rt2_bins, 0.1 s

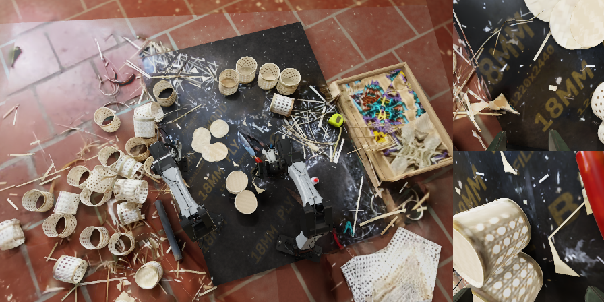R 255 21 106, -26 49 -83, 33 -76 -55, 89. L 172 356 163, 23 -12 -96, 35 -91 20, 34. Camera -30 97 1423, 25 8 -96, 29 -96 0

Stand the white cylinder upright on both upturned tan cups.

0 129 124 129 126 127 125 7 125 141 128 130 128 129 161
